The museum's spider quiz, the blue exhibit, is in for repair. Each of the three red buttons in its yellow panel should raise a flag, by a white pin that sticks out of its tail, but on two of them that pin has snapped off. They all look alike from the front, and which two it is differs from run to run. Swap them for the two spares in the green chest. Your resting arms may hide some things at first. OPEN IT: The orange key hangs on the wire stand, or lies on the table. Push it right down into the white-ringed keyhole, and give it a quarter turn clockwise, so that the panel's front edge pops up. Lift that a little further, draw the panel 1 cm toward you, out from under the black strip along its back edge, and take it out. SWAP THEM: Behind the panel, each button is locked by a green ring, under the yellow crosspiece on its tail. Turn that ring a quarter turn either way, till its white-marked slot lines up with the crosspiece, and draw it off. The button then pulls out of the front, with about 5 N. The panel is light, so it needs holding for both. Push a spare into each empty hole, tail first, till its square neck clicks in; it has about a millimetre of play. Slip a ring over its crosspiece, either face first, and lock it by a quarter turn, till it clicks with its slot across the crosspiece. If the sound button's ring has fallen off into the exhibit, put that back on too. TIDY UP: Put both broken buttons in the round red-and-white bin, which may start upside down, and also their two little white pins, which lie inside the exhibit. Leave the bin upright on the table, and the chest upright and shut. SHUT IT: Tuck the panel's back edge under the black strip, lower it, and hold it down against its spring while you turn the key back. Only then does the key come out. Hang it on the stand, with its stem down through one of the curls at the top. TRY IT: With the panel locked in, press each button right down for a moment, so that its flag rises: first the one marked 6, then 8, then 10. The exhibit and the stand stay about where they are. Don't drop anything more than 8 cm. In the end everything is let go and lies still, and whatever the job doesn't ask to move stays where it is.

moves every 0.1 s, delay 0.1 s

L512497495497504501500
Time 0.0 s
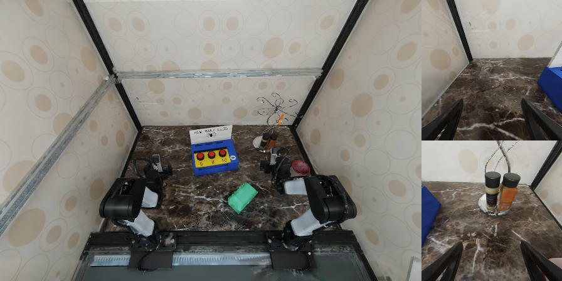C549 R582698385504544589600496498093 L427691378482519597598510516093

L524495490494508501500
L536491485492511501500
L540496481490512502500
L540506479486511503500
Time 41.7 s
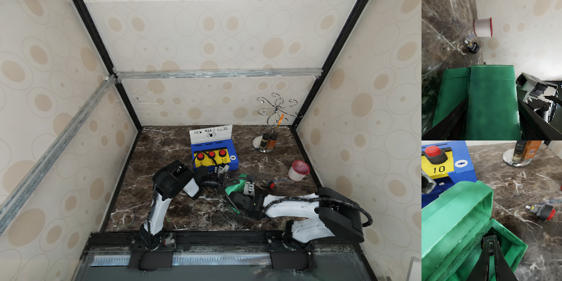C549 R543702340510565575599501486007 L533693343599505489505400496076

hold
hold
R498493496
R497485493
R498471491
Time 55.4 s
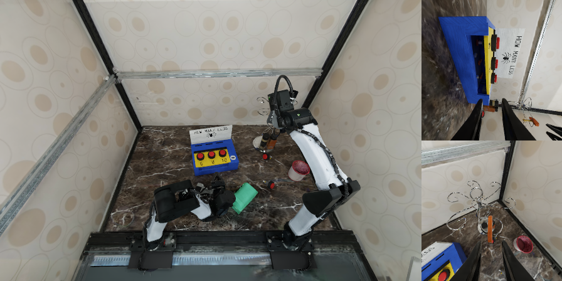C549 R580623392542555572586501449032 L505694359492512599497401512029

R499505500
R499505500
R499504500
R499503500
hold
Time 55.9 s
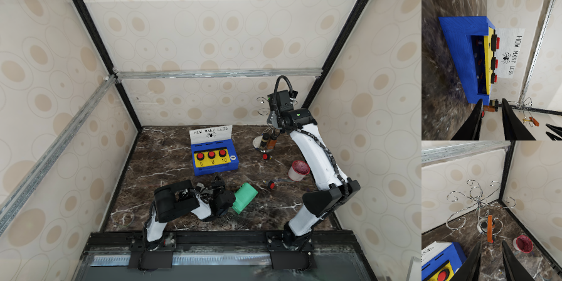C549 R580624392542555572586501449032 L505694359492512599497401512029

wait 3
R504506505
R507510511499501500500
R509514517
R509513520
R507515522
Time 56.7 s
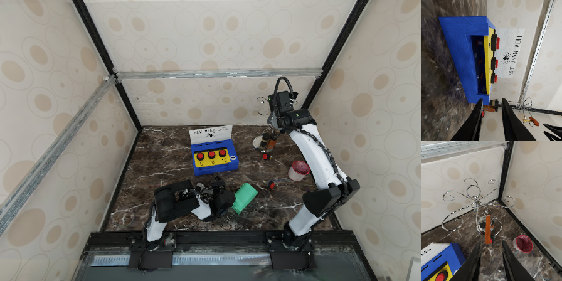C549 R582626393543556571585501448032 L505694359492512599497401512029

R503512520
R502509518
R502507517
R503508516
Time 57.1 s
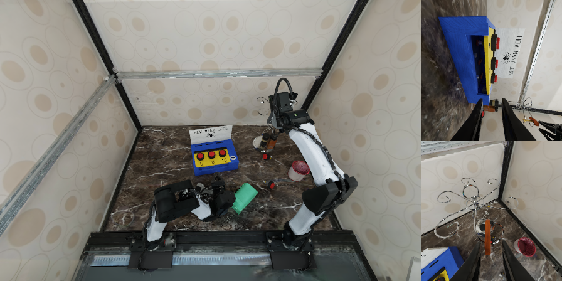C549 R583629396543556571585501447032 L505694359492512599497401512029

R503510516
R502510514
R503509514
R503508514
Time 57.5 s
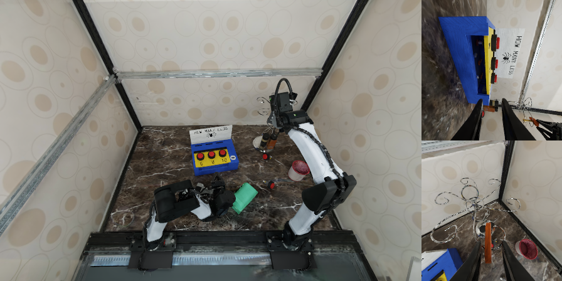C549 R584631398543556571585501447032 L505694359492512599497401512029

R503507512
R501507511
R500506509
R500505509
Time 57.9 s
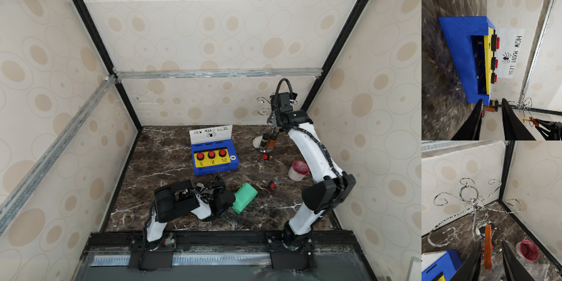C549 R585631399543556571585501447032 L505694359492512599497401512029

R501505508
R501505508
R501504507
R500503504
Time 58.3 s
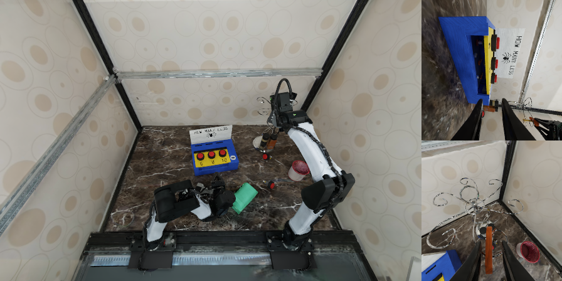C549 R585632401543556571585501448032 L505694359492512599497401512029

R499501502
hold
hold
hold
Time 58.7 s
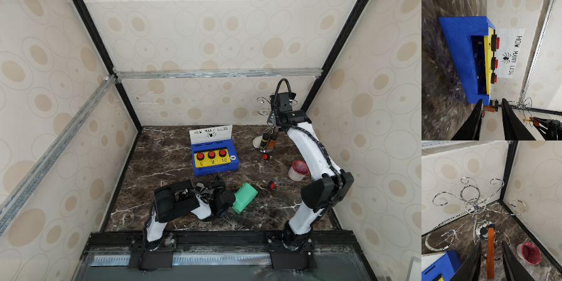C549 R585633402542556571586501449032 L505694359492512599497401512029

R500500500500500500468
R500500500500500500468
R500500500500500500488
R501500499500500500492
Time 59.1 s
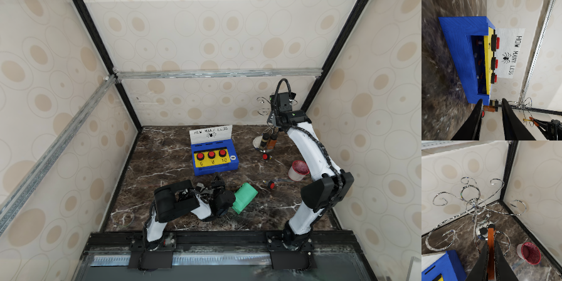C549 R585633402542556571586501449008 L505694359492512599497401512029

R501499499500500500492
R500499500500500500492
R501499499
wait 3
R498497500502500498492
R496494501504500497492
R495489502505500497492
R497483500506500496492
R497477499505500497492
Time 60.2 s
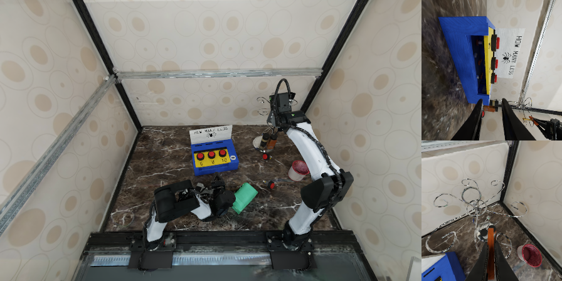C549 R585633403543555572586501449009 L505694359492512599497401512029

R499471498505501498492
R500468498505502498492
R500471498504502498492
R500481497
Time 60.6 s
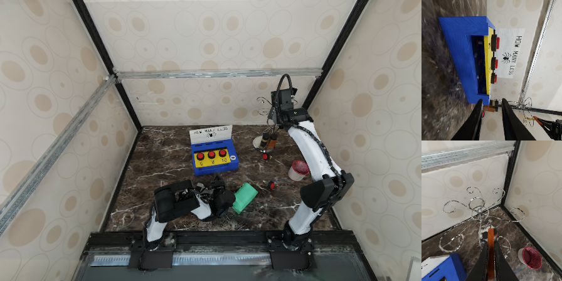C549 R584625403542551575586503450009 L505694359492512599497401512029

R500487497
R499489497
R499489497
R499491497
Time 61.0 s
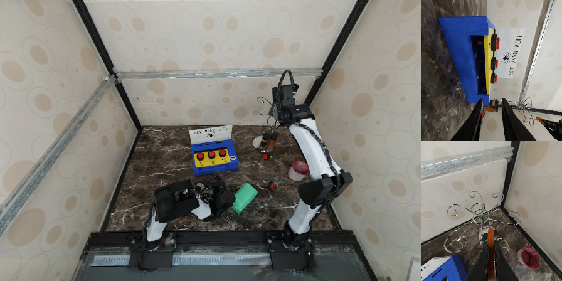C549 R584622403543550575586502449009 L505694359492512599497401512029

R500493497
R500495497
R499495498
R499494498
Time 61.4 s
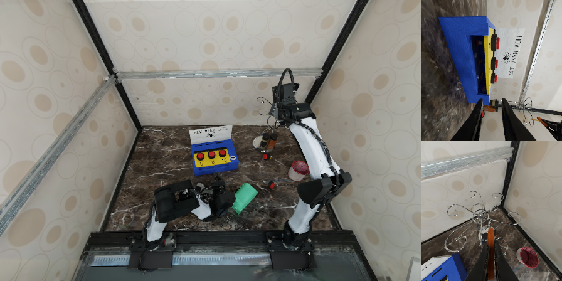C549 R584621403543551575586502449009 L505694359492512599497401512029

R499494498
R499495499
R501496499
R501498500
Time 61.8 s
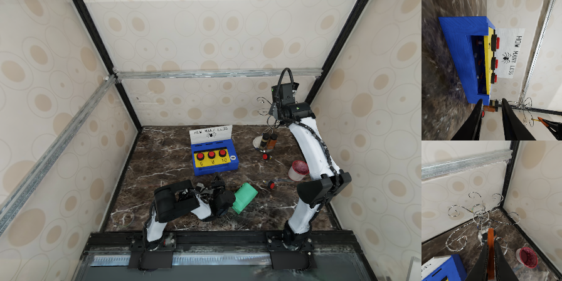C549 R584620402544550575586501449009 L505694359492512599497401512029

hold
hold
hold
hold
